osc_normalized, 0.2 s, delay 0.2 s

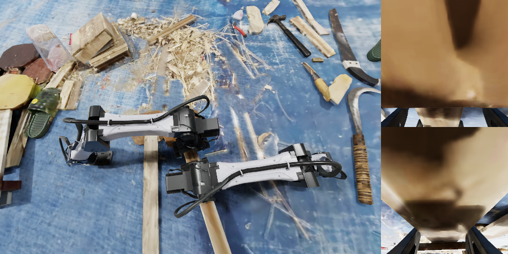R -22 5 75, 32 12 -94, -35 94 0, 58. L 34 17 73, -22 -7 -97, 34 -94 -1, 91. Camera -82 -3 712, 33 5 -94, 4 -100 -3

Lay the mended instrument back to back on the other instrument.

[0.000, 0.000, 0.000, 0.000, 0.000, 0.000, 0.63, 0.000, 0.000, 0.000, 0.000, 0.000, 0.000, -1.00]
